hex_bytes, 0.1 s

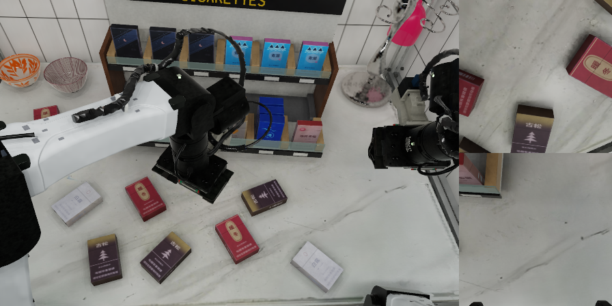R 318 522 399, -1 86 50, 100 -1 3, 68. L -35 592 356, 3 100 5, 86 0 -51, 77. Camera 742, 4 80 59, 100 -5 0

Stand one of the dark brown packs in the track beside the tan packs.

8008008008008008004297C180F8A281E746865264
